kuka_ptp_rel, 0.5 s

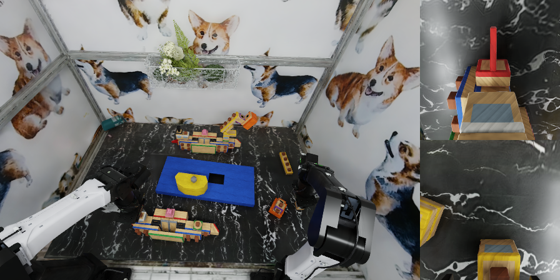R joints -21 98 62 -47 13 72, 284 -447 47, 2 -27 -96, -100 1 -2, 53. L joints -27 78 56 -69 -1 -113, 183 206 103, -1 1 -100, 100 -7 -1, 31. Camera -49 -51 803, 65 0 -76, 2 -100 2

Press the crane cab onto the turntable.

R: PTP_REL {A1 0.10, A2 1.24, A3 -1.48, A4 2.77, A5 0.50, A6 0.23}
R: GRIP(54.0)
L: PTP_REL {A1 0.01, A2 0.09, A3 0.09, A4 0.07, A5 -0.01, A6 -0.16}
L: GRIP(0.0)
